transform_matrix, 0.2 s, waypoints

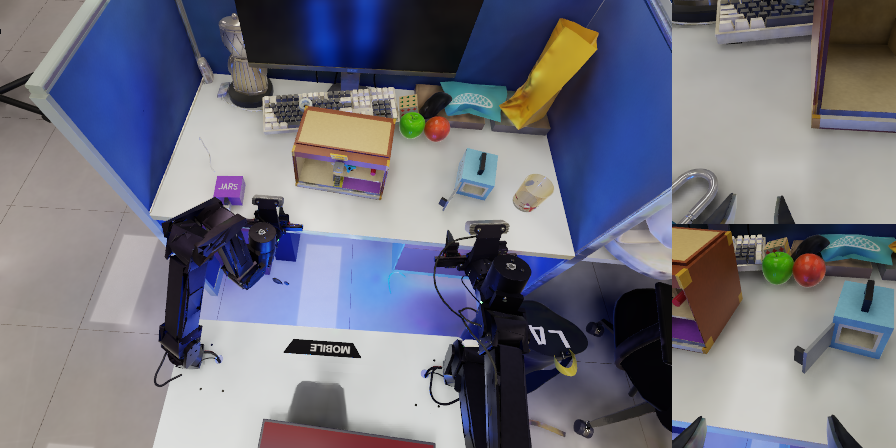R 264 -295 198, 93 12 -33, 12 -99 -2, 56. L 406 160 33, 97 -2 -25, -2 -100 0, 21. Camera -118 -21 908, 48 1 -88, 6 -100 2
right matrix: 0.334 0.124 0.934 0.264 0.026 -0.992 0.122 -0.295 0.942 -0.016 -0.335 0.198; gripper: 0.056
left matrix: 0.249 -0.021 0.968 0.406 -0.005 -1.000 -0.021 0.160 0.969 0.001 -0.249 0.033; gripper: 0.021

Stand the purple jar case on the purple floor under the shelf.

right gripper: 0.058
left matrix: 0.294 0.008 0.956 0.386 0.019 -1.000 0.002 0.223 0.956 0.018 -0.294 0.033; gripper: 0.026
